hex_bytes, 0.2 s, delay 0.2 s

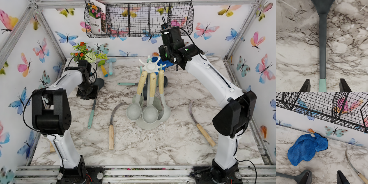R 139 535 618, 6 54 84, 95 -28 12, 37. L -271 768 489, 0 99 11, 100 1 -5, 36. Camera 835, -2 83 56, 100 2 0

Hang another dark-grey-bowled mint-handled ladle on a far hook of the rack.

8008008008008008009698048048798087BD80B99E
